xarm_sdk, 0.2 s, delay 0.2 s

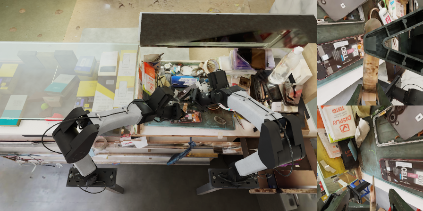R 309 -106 118, 18 70 -69, -17 -67 -72, 59. L 252 -81 117, 20 -72 -67, -19 -70 69, 21. Camera -118 25 887, 47 0 -88, 1 -100 1
right.set_servo_cartesian([309.3, -105.5, 117.7, -133.9, 0.1, -14.5])
right.set_gripper_position(541)
left.set_servo_cartesian([251.6, -80.6, 116.6, 134.0, -15.7, 0.7])
left.set_gripper_position(195)

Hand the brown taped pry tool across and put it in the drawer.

right.set_servo_cartesian([311.3, -107.1, 113.1, -134.9, 0.2, -15.4])
right.set_gripper_position(551)
left.set_servo_cartesian([251.5, -80.6, 116.3, 134.1, -15.6, 0.6])
left.set_gripper_position(97)
